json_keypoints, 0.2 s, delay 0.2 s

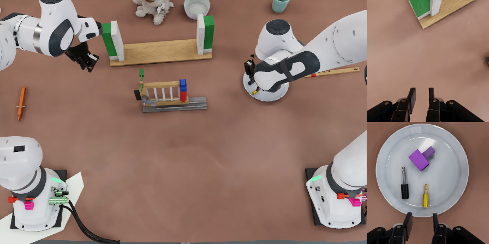R 379 -277 80, 4 -2 -100, -79 -61 -2, 35. L 405 358 179, 0 0 -100, -39 -92 0, 24. Camera -298 -1 1232, 41 1 -91, -1 -100 -1
{"right": {"points": [374.8, -273.8, 200.0, 401.2, -259.8, 80.6, 357.8, -293.6, 79.7]}, "left": {"points": [404.9, 358.5, 299.1, 396.9, 338.0, 179.1, 414.0, 378.4, 179.1]}}

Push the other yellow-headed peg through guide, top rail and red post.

{"right": {"points": [384.7, -286.6, 189.5, 407.7, -271.5, 69.6, 363.6, -303.5, 69.5]}, "left": {"points": [404.6, 358.6, 299.2, 396.5, 337.8, 179.2, 414.0, 378.8, 179.2]}}
